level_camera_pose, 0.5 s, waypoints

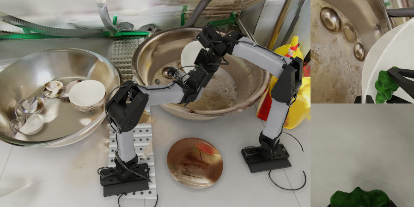R 217 699 840, -16 85 50, 88 35 -32, 52. L 165 711 782, 10 39 92, 45 -84 31, 6. Camera 944, 0 75 66, 100 0 0
R554675460484585550588535468052 L541678446510539592545416531006

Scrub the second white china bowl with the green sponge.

R554680457488590542590528467050 L543677446512538592544415529000
